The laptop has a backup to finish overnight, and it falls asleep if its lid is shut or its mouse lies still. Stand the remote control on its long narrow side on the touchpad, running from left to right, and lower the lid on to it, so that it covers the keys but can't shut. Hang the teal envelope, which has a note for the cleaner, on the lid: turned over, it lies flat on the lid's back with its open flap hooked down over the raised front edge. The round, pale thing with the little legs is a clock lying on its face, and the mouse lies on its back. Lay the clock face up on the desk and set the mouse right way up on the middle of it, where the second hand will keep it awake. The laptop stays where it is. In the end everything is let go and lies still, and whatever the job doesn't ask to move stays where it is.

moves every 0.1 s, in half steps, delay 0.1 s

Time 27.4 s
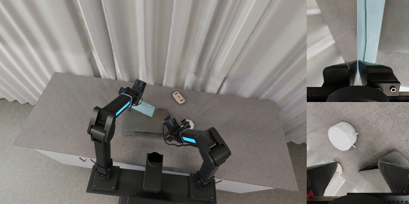C559 R542756353520584550419543460083 L474733394492585552464546419001

R523500509511536509500 L513532457517460483500
R521498509513534509500 L507526449517464485500
R521498509513534509500 L502522444517470487500
R521498509513534509500 L496516438517480491500
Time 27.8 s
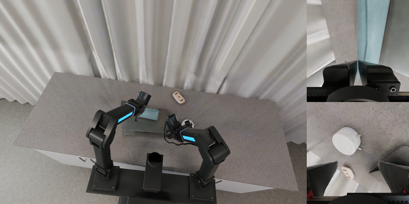C559 R544757354524583550411540477083 L477739384489582557484555418001

R519498509513532509500 L490516433514488495500
R514498505508524505500 L493516448506496498500
R514500505508522505500 L492528444502498500500
R516500505510524505500 L490528441508498501500
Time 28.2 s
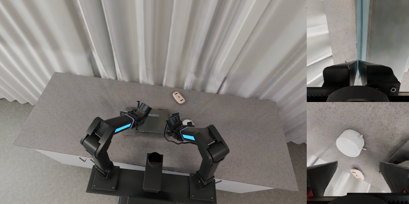C559 R546757355529582550407536495083 L476743372488578562491561421001

R516500503508522505500 L493518454510498501500
R516498505510522505500 L491520458510498499500
R516498505510524505500 L491528450512498499500
R514498505510522503500 L491524458508498501500
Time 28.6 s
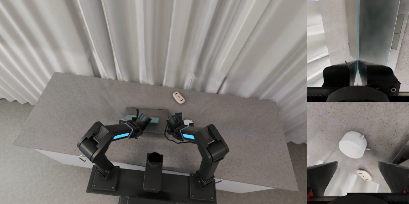C559 R548757356531581550406533506083 L475747363488575565491564424001

R516498505510524505500 L492524464508496501500
R520498505510526505500 L491526460510496499500
R522498505512530505500 L489534453510498501500
R522500503512530505500 L491534456506498500500
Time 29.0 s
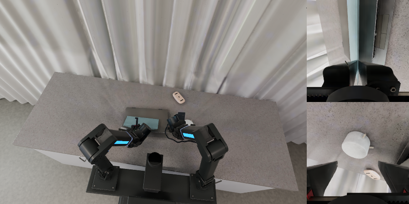C559 R550757357535579549407527523083 L475752354488569571492571430001

R524500500512530507500 L494524470500500500540
R524498500514530507500 L495518480494500500540
R520498501512526505500 L494518466492506495534
R518500501512522503500 L496526442489510485515
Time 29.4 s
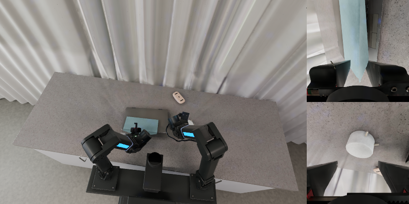C559 R552758358539578549410521538083 L474756350489571570493570429035

R518500501510520501500 L498530432485512481500
R516498501510518501500 L501530456489512479500
R516498501508516501500 L501530478491514481500
R516498501508516501500 L501532488493518480500
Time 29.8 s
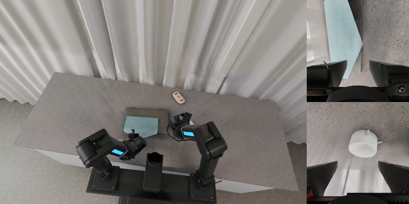C559 R554758358541577548414517548083 L473762339503577564496564424045

R516498501508516501500 L503530490493520480500
R518498501510520501500 L507532508491520481500
R520498501512524503500 L510534525489520479500
R522498499512526503500 L510526537491516487500
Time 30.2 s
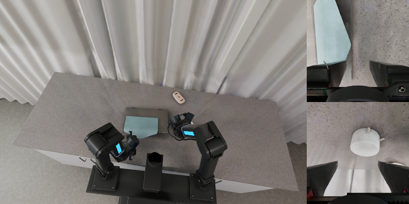C559 R555758359544576548418512556083 L472769339518580557497558419045

R522498499512526503500 L513516539496512494500
R522498499510522501500 L500484506498506500500
R520498497510518501500 L486460469
R516498497508516499500 L477454451
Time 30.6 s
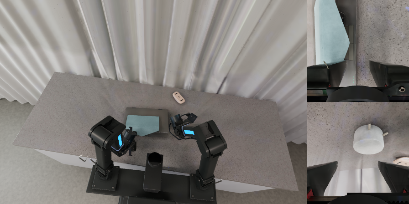C559 R558758360547575546427504568083 L474767343526580554497557418045

R514498497506512500500 L477472459494500506500
R512498499506512498500 L470482476494500506500
R512498497506510498500 L467484488496498506500
R512498497506510498500 L469484492
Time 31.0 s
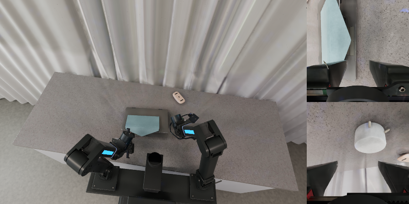C559 R559758360549575545431501572083 L470760339525580554497556417045

R512498497504508498500 L475488492
R512498497504506498500 L480492493
R510498497504506498500 L484492495
R510498497504506498500 L488490497
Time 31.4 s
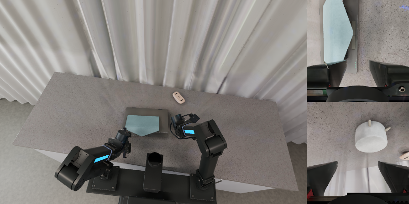C559 R559758360549574545433499574083 L466758338524581553497555417045

R510498499504506498500 L488490499
R510498499504506496500 L488488499
R506498500502504498500 L490490499
R506498498 L494496500
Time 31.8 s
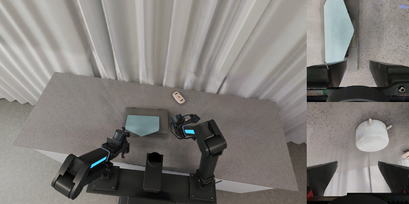C559 R560758360550574545435499576083 L464756338524581553497555417045

R504498498
R504498498
R504500498 L500496502
hold
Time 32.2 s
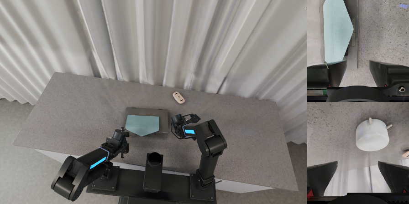C559 R560758360551573545435498576083 L464756337524582552496555416045

hold
hold
hold
L503496510505514508492
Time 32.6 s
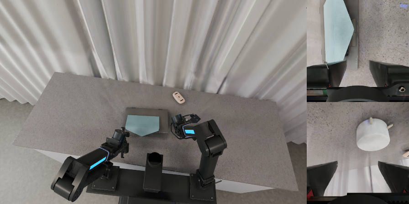C559 R561758360551573545435499576083 L464756337524582553496555417045

L509492519507528518492
L514490525509536521494
L516490525509538521500
L516492523509538521487
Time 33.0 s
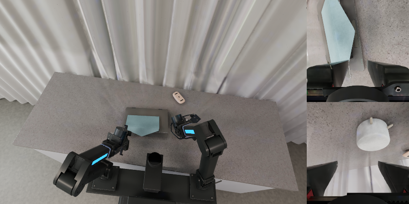C559 R561758360551573545435499576083 L466754341524582552474557422037

L518492523509538521487
L518494525509538521492
L518494525509538521500
L518494525509538521500
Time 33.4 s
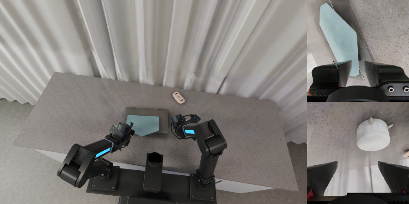C559 R561758360551573545435499576083 L468753345524583550452555432025

L518494525509538521500
L516498525509538521487
L516500525510540523487
L518500525509540521492
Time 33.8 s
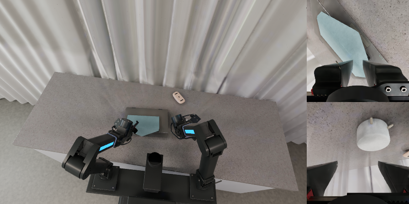C559 R561758360551573545435499576083 L471753351525584549428550451013

L518500527511538521500
L518500525509538521500
L518500527511538521500
L516504527509538521488
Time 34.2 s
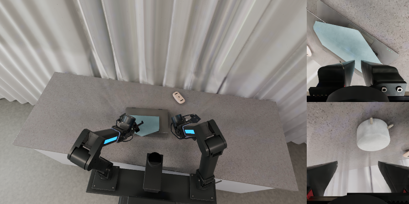C559 R561758360551573545435499576083 L473753355525585547415542470012

L516504527509538521488
L518504529511540521500
L518506527511540521500
L518506527509540521500
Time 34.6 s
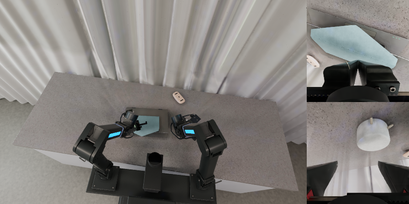C559 R561758360551573545435499576083 L476754360524585546405531493000

L520506529511538519500
L520508527509538519500
L518510525509538519500
L518510527511540519500
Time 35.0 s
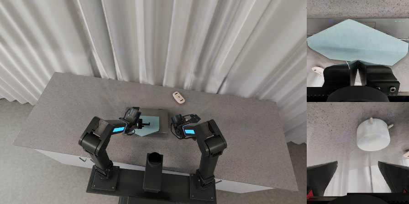C559 R561758360551573545435499576083 L479755366524586545404517521000

L518512525509540519500
L520512529509540519500
L522512529509538519500
L512532507507526512500
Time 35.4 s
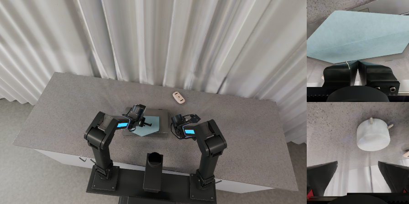C559 R561758360551573545435499576083 L482757372524587544410503544000

L505548492502512504500
L501548488
L505534492
L506516498
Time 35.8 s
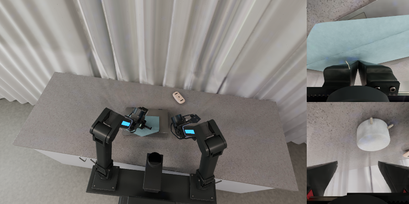C559 R561758360551573545435499576083 L483764372524586545413499549000

L501514490
L499510478
L498508470
L498506464494500500500
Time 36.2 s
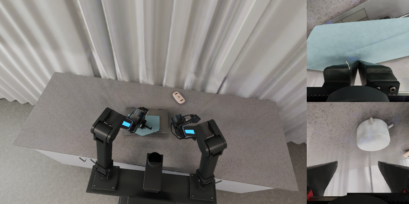C559 R561758360551573545435499576083 L483763371524585546413498549000

L496506462494500500500
L496506462492500499500
L496506462492498499500
L498508470492498499500
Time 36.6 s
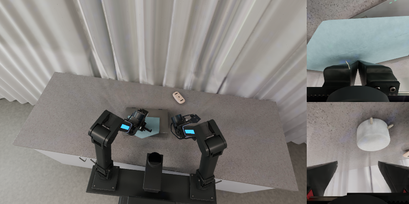C559 R561758360551573545435499576083 L482762367524585546413498549000

L499512478494500500500
L499494490494500500500
L500476496494500498500
L498472468494500498500
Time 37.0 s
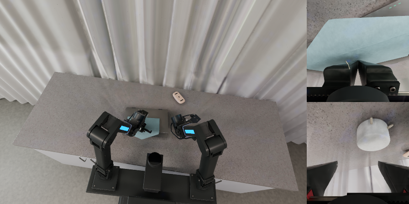C559 R561758360551573545435499576083 L482760365523586545413498549000

L496478444
L496490430
L495496454
L498500464
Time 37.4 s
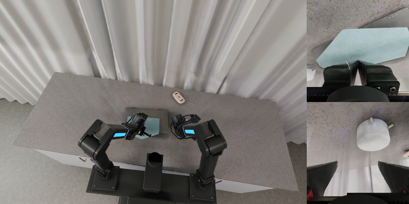C559 R561758360551573545435499576083 L482756356524587544414499551000

L498502466
L498502464
L498502472
L498504476
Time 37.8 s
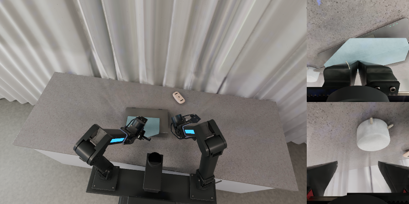C559 R561758360551573545435499576083 L481756350524587544414499550000

L499504480
L499502482
L499502482
L499502482
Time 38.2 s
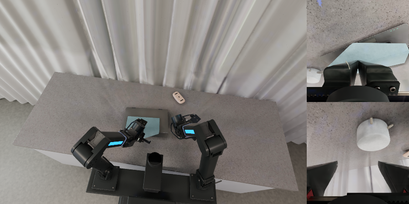C559 R561758360551573545435499576083 L481756347524587544414499550000

L499502484
L499502492
L500504496
hold
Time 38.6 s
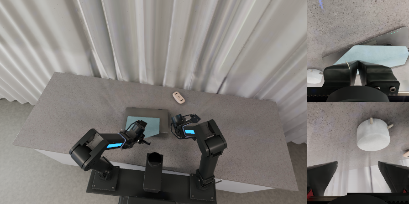C559 R561758360551573545435499576083 L481756345524587544414499550000

hold
hold
hold
hold
hold
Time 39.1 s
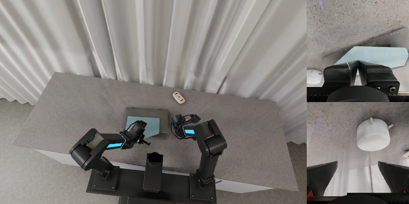C559 R561758360551573545435499576083 L481757345524587543413499550000

hold
L504522502
L506544506
L505546512
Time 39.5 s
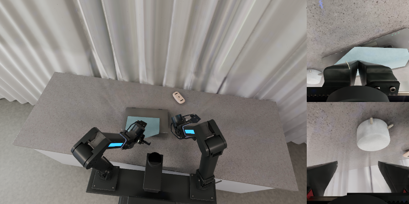C559 R561758360551573545435499576083 L481759345524587543413499549000

L505532518
L505520518
L505518512
L505516512
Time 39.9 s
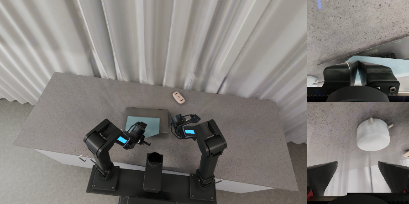C559 R561758360551573545435499576083 L481766347524587543412500548000

L503516512
L503512512
L503512512
L503508510
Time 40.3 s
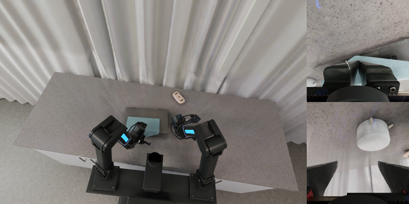C559 R561758360551573545435499576083 L481770349524587543412500548000

L503506508
L502502506
hold
L499488484
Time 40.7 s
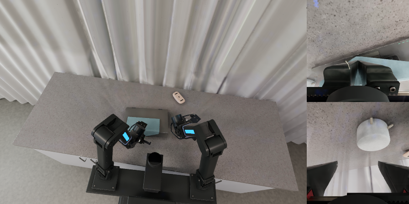C559 R561758360551573545435499576083 L481770350524587544412500548000

L498478464
L474442474
L446412495
L421410521
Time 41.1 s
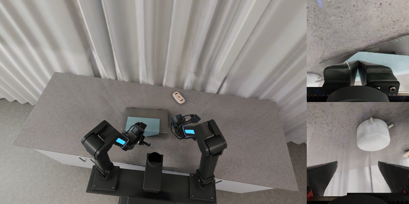C559 R561758360551573545435499576083 L480762347526585545413501549000

L407426526494502506500
L441462512492506505500
L480490495494508504500
L501504490494508502500
